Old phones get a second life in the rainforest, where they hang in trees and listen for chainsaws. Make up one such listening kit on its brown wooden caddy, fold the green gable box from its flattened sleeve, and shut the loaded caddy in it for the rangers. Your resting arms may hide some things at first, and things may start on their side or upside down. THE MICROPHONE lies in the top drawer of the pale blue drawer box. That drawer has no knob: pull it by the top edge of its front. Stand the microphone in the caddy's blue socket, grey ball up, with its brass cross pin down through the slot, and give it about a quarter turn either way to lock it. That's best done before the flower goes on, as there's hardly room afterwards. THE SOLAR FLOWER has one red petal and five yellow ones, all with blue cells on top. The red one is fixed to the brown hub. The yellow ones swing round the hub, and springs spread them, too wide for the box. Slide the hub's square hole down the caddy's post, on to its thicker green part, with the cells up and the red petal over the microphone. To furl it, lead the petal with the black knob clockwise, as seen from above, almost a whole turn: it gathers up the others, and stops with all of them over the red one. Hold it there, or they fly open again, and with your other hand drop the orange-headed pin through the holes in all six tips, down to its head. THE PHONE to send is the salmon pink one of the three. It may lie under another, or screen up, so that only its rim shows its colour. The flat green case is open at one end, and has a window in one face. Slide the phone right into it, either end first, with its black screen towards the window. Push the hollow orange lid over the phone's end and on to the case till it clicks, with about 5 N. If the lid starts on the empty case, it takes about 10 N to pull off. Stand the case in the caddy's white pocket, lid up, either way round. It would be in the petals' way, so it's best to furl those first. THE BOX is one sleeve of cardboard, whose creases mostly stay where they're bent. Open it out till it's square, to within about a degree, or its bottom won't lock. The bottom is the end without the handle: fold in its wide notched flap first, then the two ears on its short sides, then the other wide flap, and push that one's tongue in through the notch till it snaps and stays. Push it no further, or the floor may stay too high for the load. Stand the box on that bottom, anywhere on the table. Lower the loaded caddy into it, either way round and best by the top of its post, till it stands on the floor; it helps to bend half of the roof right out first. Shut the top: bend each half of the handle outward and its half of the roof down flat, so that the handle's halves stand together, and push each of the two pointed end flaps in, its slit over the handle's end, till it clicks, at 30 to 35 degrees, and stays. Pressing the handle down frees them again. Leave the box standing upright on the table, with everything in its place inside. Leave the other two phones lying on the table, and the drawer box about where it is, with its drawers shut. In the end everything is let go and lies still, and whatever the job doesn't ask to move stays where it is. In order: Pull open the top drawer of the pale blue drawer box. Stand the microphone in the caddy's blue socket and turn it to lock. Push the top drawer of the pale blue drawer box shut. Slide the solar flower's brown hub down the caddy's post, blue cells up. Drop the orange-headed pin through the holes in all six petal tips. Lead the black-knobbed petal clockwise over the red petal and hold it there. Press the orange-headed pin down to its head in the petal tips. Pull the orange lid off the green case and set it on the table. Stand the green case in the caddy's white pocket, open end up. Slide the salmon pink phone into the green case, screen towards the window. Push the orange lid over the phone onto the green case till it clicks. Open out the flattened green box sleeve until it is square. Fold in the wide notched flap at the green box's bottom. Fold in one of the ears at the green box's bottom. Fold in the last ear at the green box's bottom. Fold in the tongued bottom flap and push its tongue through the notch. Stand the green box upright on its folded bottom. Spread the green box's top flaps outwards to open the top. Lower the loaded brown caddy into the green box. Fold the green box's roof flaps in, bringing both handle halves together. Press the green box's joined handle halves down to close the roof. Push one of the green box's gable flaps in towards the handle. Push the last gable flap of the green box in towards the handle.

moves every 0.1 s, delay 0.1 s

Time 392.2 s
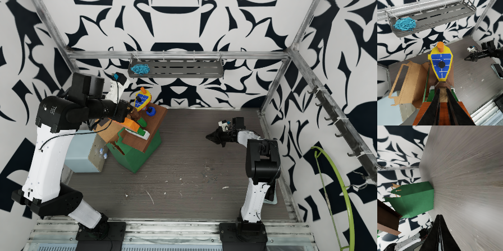C551 R525704391419549532545587481000 L447619365536566566589497455014

L503498496502495502490
L501498497502495502490
L500498498502495502490
L500497498502495502490
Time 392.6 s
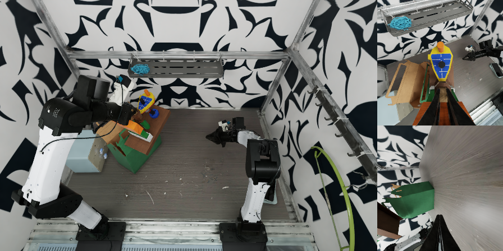C551 R525704391419549532545587481000 L451619362536566566589497455014

L500498498502495502490
L500498498502495502490
L498498499502495502490
L495498501502495502490
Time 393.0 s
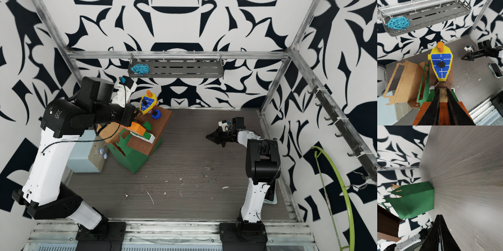C551 R525704391419549532545587481000 L453619361536566566589497455014

L492498502502495502490
L491498503502495502490
L492498503502496502490
L492498502502496502490
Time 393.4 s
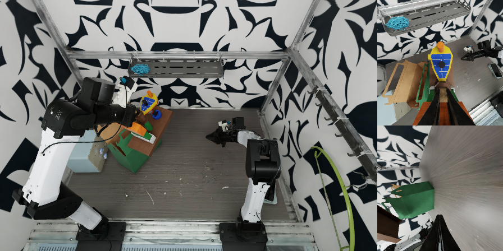C551 R525704391419549532545587481000 L454619360536566566589497455014

L493498502501497502490
L495499502501497502490
L497500501
hold
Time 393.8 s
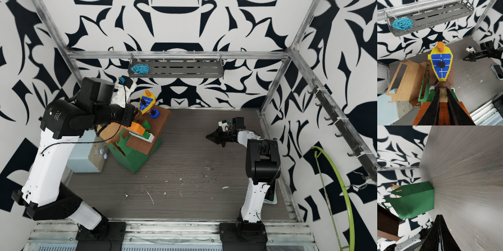C551 R525704391419549532545587481000 L452619361533565568591499458014

hold
hold
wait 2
R486498497 L500493497502503499490
R471495494501500502500 L499487494504505498490
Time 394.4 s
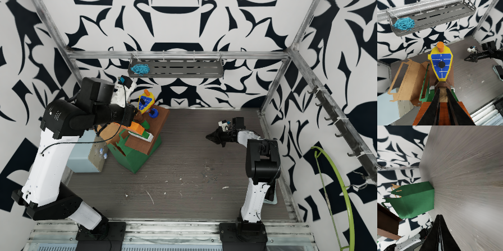C551 R525704391419549532545587481000 L452619361532565569591499459014

R460492492502501503500 L498481491506507496490
R453487492504502504500 L497476488508509495490
R455481497506503504500 L496472487510509495490
R458479501507505505500 L498471488511509495490
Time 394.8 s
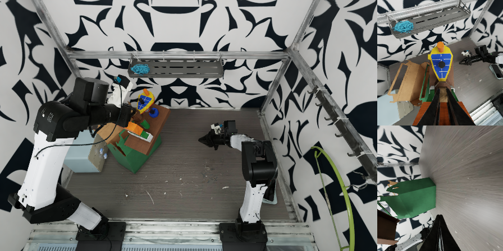C551 R513705386417548529543588480000 L451616359536563569589498455014

R458480502507506505500 L500472491511509495490
R458481500507506506500 L503472494511509494490
R458481499507507506500 L504472497511509494490
R458479499507507507500 L504468497513507493490
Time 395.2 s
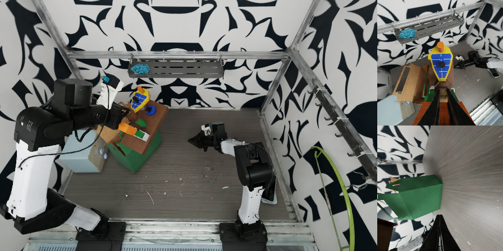C551 R499703383415544531540590482000 L448610354541557571587498451014

R458478498508507507500 L504465497515506492490
R459477498508508508500 L503462496516505492490
R459478496508508509500 L502461497516505491490
R460478495508508510500 L503463499515504492490
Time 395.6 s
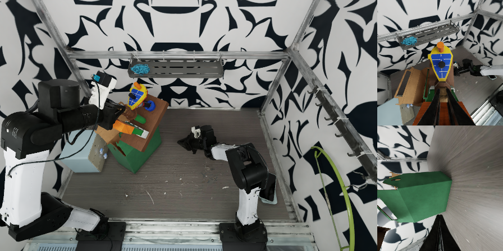C551 R484701380414538534535592484000 L446604351545550574586498449014

R460479495508509510500 L504465501515504492490
R461482493508509510500 L506471504513504494490
R461486491507509511500 L507475505511504494490
R463491490505509511500 L507479506510504496490
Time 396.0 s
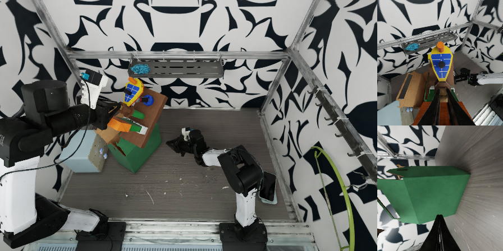C551 R470695375412529539527596490000 L445599350547543577586498448014

R464494489504510511500 L508483507508504496490
R465494488505510511500 L508485508508503497490
R468492488505510511500 L508485508508503497490
R479493493504509509500 L507485508507503497490
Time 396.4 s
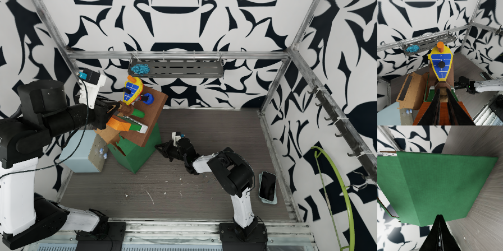C551 R456694369412520542519598492000 L445598350548541577585498448014

R484493496504509509500 L506486506506502497490
R487493498504508508500 L504488505505502498490
R486495496503507508500 L503491504504501498490
R486496495502506507500 L502493504503500499490
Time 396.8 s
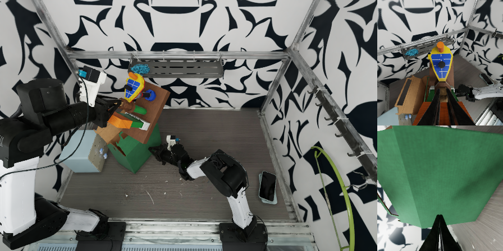C551 R450693365413514547513599495000 L447596350551538577584498446014

R489494497503506507500 L501494504
R491493500503506506500 L501495504
R492492501503505506500 L501495504
R491492501503504506500 L501495503
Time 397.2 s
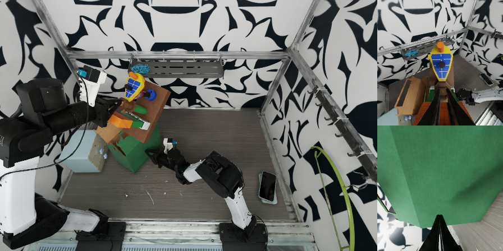C551 R447693362413511549510599496000 L447596350551537577584498445014

R491492500502504506500 L500494503
R490493499502504506500 L500494502503499499490
R493493500502504505500 L500493501503500499490
R495494503502503504500 L500494501
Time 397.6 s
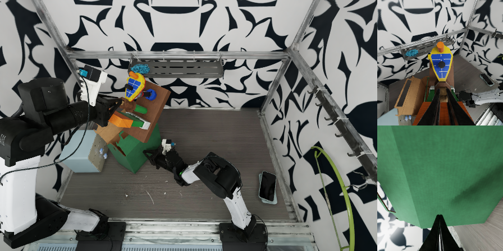C551 R444693361414508550507600496000 L447596351551537578584498446014

R497494504502503504500 L500494501
R498495505502503504500 L501495500
R498495504502503503500 L501495500
R498496504501503503500 L501495500
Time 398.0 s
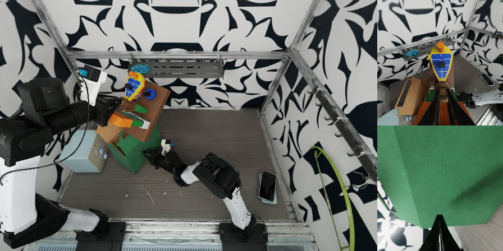C551 R444692361414507550506600497000 L447596351551537578584499446014

R498496503501502503500 L501495501
R498497501 L501495501
R499498500 L501495501
L501495501
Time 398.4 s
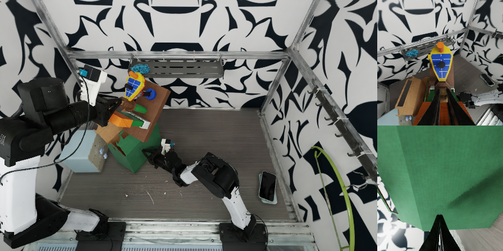C551 R444691362415504552504600498000 L447596351551537578584499446014

L501495501
L501495501
L501495501
L500495501
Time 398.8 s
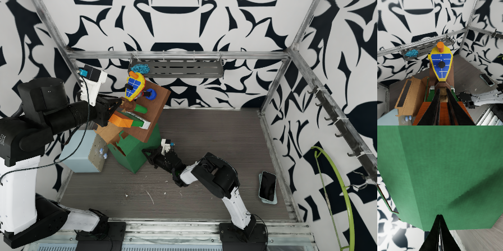C551 R443691362415504553503600498000 L447596351551537578584499445014

L500495501
R498499499 L492495506
R496497499 L484495511503499498490
R494496498 L477496515503499498490
R494495499 L477496516503500499490
R494497499499499499500 L481497513503503499490
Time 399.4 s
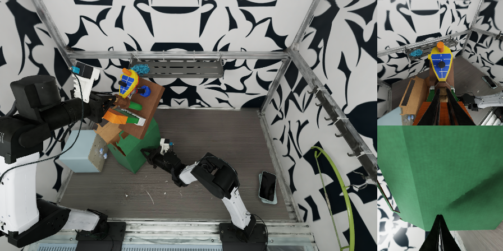C551 R442689362415502552502600499000 L440595355548536580586498449014

R495498499 L485497512503505499490
R497499500 L487498514503506498490
R498501499 L487500516502506498490
L486502519502506498490
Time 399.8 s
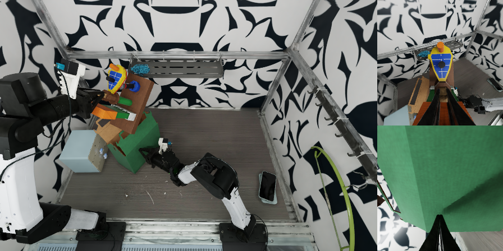C551 R441688362414502551502600499000 L431594358547533582587498451014

L486504520501506498490
L485506519501507498490
L485506518501507498490
L485506516501507498490
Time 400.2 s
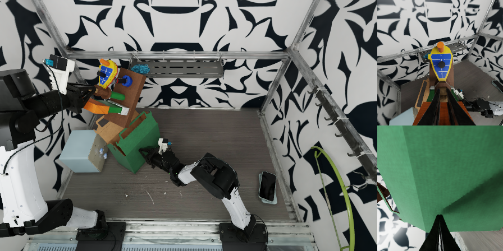C551 R440689361414503551503600498000 L423593363546530584588499452014

L485506516501507497490
R501497500 L486507515501508497490
R501496500 L489508514500508497490
R501496500 L492508512499508497490
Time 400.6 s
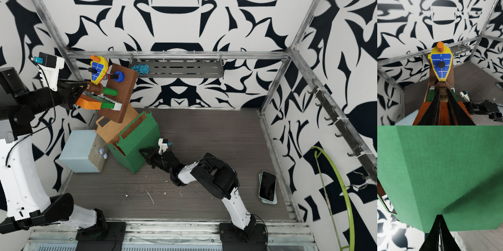C551 R440690361414505551504600497000 L415593367546526585588500452014

R500495500 L499508508498508497490
R500495500 L500508505498507496490
R500495500 L501506503498507496490
R500496500 L500505503499506496490
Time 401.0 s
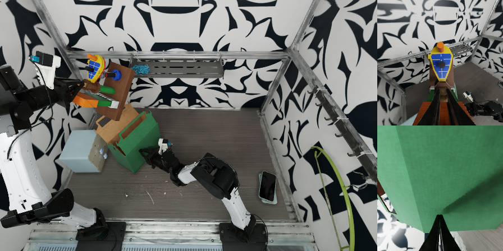C551 R440690361414505551504600497000 L411594370547525584587500451014

R500496500 L499507504498506496490
R500496500 L498509506497506496490
R500496500 L497510506496506496490
R500498500 L499511506496505496490
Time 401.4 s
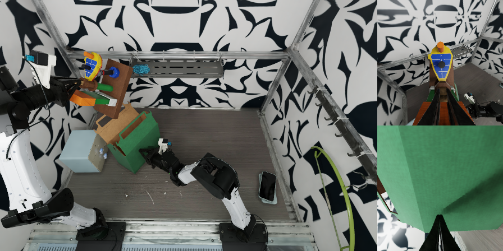C551 R440689361414504551504600498000 L409593371548523585587501450014

L502510504496505497490
L505507500497505497490
L506507499497505497490
L507507499496505496490
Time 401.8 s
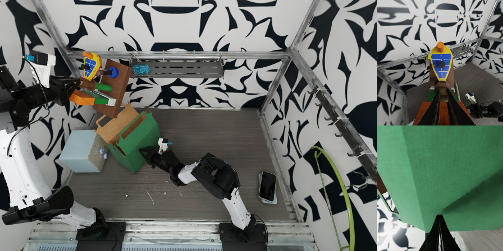C551 R440689361414504551503600498000 L408594372548523585587501451014

L506508499496505496490
L506508499496505496490
L504508500496504497490
L502508501496502498490
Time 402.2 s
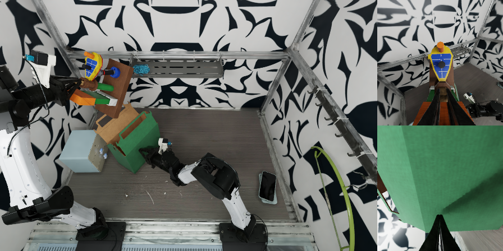C551 R440689361414504551503600498000 L409593372551522583585500447014

L500508501496500498490
L499506501497499499490
L499504500
L500502499
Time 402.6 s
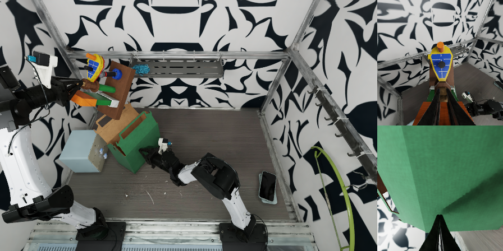C551 R440689361414504551503600498000 L410595372553523582584498446014

hold
hold
hold
hold
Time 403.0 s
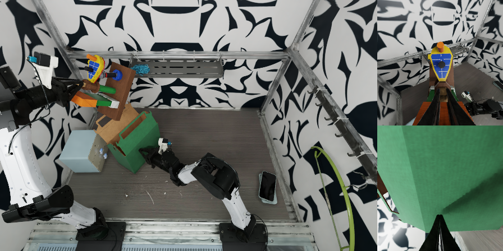C551 R440689361414504551503600498000 L410596372553524581584497446014

hold
L500498499
L500498499
L501498498
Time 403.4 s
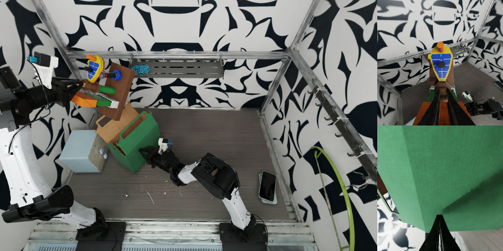C551 R440689361414504551503600498000 L409596373552524582585497447014

L501498498
L501498498
R499500501 L501505499498500501490
R498500501 L502512500496500503490
R497501502 L503518501494500504490
R497503502 L503522502493501505490
R498505501 L503525503492501505490
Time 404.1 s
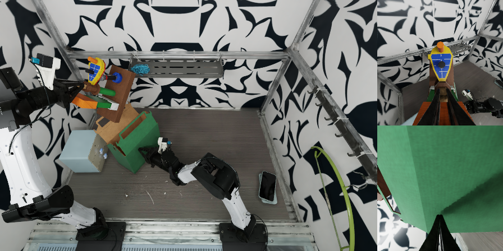C551 R440687362414502551502600499000 L409598372551528581585497448014

R499508500 L502527504492501505490
R499509500 L502529506491500505490
R499509500 L501529506491500505490
R499509500 L501521505493501504490
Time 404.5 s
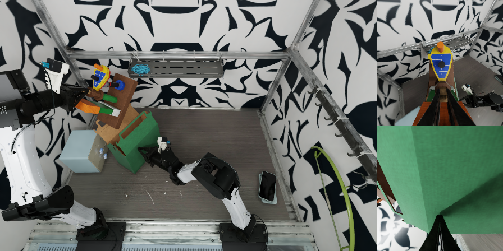C551 R440686362414502551501600499000 L411605373550536579585497448014

R499510500 L500513504496501503490
R500510500 L500509504498501502490
R500509500 L500506505
R500508500 L505508504497502501490
